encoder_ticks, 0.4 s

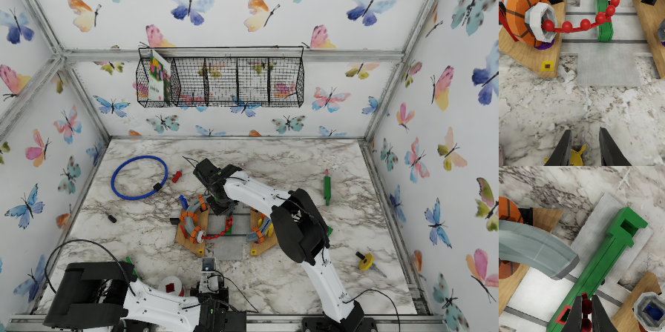R joints 45 129 107 -55 12 9, 366 20 69, 30 2 -95, 55 -82 15, 12. L joints -91 102 46 -35 -51 -92, 128 45 39, 78 0 -62, 0 -100 1, 29. Camera -122 -60 883, 63 0 -78, 0 -100 0
2563,3521,3268,1422,2183,2151,12,1009,3208,2570,1654,1469,1002,29

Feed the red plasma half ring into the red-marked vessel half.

2559,3536,3285,1435,2170,2046,0,1009,3208,2570,1654,1469,1002,29
